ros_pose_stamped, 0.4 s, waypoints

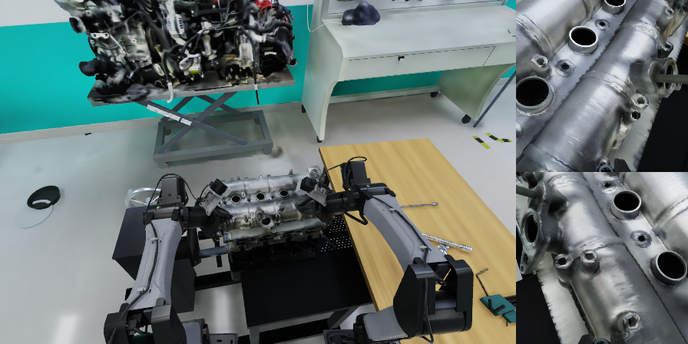R 330 -84 221, 29 75 -60, 95 -30 8, 12. L 303 147 232, 41 -68 -61, -79 -60 13, 12. Camera -111 52 871, 68 0 -74, -2 -100 -2
right_pose: {position: {x: 0.3303, y: -0.0837, z: 0.2212}, orientation: {x: -0.712, y: -0.541, z: -0.381, w: 0.235}}
right_gripper: {position: 0.0122}
left_pose: {position: {x: 0.3031, y: 0.1471, z: 0.2321}, orientation: {x: 0.814, y: -0.374, z: 0.369, w: 0.248}}
left_gripper: {position: 0.0123}

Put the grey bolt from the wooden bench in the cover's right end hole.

right_pose: {position: {x: 0.3307, y: -0.0858, z: 0.2174}, orientation: {x: -0.710, y: -0.528, z: -0.388, w: 0.259}}
right_gripper: {position: 0.0000}
left_pose: {position: {x: 0.3029, y: 0.1511, z: 0.2245}, orientation: {x: 0.809, y: -0.369, z: 0.381, w: 0.252}}
left_gripper: {position: 0.0000}
